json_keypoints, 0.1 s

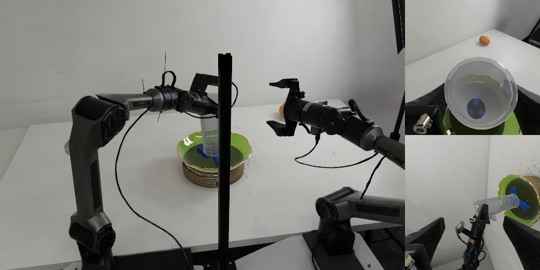R 236 -196 303, 90 39 -19, -24 8 -97, 100. L 386 -52 234, 67 -57 -49, -64 -77 2, 86. Camera -665 126 747, 86 -12 -50, -15 -99 -2
{"right": {"points": [127.5, -242.4, 325.6, 249.8, -200.3, 361.0, 221.4, -190.7, 245.0]}, "left": {"points": [305.9, 15.4, 292.2, 352.0, -92.9, 234.6, 419.5, -11.9, 232.8]}}

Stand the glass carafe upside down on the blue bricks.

{"right": {"points": [127.3, -242.1, 325.6, 249.6, -200.1, 360.9, 221.4, -190.5, 245.2]}, "left": {"points": [306.1, 15.8, 294.1, 347.8, -98.9, 238.4, 424.6, -7.0, 235.5]}}
